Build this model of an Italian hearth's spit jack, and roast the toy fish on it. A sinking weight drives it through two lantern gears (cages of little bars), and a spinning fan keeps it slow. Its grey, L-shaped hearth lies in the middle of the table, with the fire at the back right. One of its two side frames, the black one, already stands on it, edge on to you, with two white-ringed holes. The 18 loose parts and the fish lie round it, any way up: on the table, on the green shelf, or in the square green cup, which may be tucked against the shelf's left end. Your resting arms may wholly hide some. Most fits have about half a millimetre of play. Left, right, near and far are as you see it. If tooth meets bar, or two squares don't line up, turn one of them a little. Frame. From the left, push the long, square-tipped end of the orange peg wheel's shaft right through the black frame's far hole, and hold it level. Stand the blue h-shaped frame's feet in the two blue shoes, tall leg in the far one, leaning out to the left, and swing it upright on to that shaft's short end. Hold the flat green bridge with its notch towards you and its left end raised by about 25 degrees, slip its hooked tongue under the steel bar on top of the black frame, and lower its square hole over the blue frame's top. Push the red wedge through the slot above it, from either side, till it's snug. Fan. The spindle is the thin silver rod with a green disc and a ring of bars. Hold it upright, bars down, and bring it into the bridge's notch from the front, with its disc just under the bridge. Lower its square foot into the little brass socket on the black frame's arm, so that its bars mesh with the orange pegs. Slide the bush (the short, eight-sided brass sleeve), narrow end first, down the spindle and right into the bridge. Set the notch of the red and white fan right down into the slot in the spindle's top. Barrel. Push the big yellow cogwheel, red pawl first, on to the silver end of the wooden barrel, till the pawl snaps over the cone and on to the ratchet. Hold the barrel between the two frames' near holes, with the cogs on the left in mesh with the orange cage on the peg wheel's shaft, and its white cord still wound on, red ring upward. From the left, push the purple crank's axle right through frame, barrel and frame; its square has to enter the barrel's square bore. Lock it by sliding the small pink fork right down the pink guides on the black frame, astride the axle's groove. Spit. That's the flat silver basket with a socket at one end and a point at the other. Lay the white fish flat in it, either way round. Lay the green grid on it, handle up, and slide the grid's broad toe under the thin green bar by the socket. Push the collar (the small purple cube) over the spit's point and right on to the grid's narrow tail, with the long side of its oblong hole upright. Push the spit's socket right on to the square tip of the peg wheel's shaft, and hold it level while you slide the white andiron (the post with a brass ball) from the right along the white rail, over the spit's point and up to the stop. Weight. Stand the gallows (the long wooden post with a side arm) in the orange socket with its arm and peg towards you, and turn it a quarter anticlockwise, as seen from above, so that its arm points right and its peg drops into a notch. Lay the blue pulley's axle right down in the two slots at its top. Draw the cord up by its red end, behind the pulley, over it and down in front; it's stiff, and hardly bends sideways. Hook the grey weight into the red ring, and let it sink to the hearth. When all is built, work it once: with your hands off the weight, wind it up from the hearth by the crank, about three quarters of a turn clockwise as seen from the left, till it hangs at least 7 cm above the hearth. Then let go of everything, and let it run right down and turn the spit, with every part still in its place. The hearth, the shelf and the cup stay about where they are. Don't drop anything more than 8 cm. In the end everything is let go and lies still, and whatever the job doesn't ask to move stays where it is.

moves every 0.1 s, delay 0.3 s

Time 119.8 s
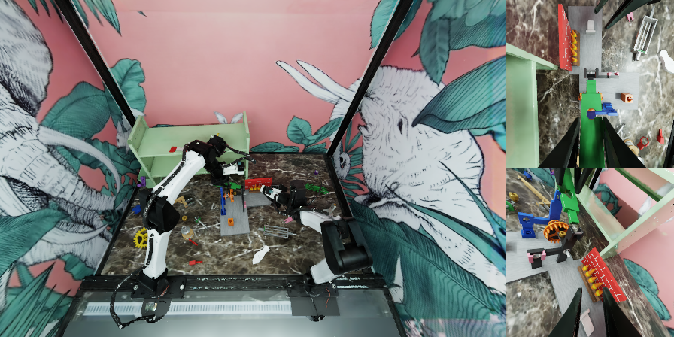C551 R519693373430538561540450577025 L477680372536593505514500401029

L505509502499501501490
L506509502
L506508502
L507505503500500499490
L510506503
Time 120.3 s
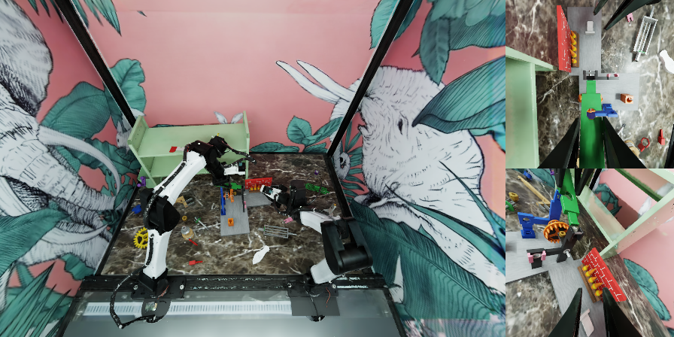C551 R519693373430538561540450577025 L478681372535593504513500401029

L512506503
L514507503
L516508504
L518510504
L500500500500500500490
hold
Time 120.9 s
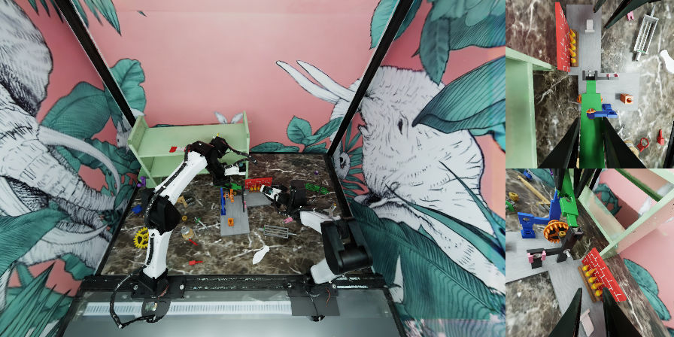C551 R519693373430538561540450577025 L478681372535594504514499401029

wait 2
L501501503
L500500506501499498490
L501500506
L502500508502500498490
L503500510503500497490
L504500512504500497490
L504500515505500496490
L505501510503501497490
L506501506502501497490
L506501504502501497490
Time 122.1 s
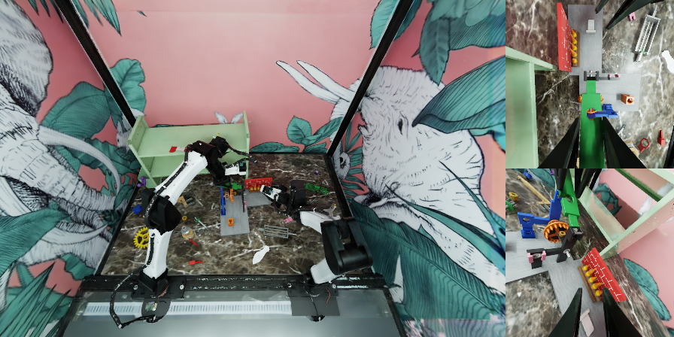C551 R519693373430538561540450577025 L479681372534594505514500401029

L505501501501502498490
L504500499500502498490
L502497499
L502498496499501499490
L502498493498502499490
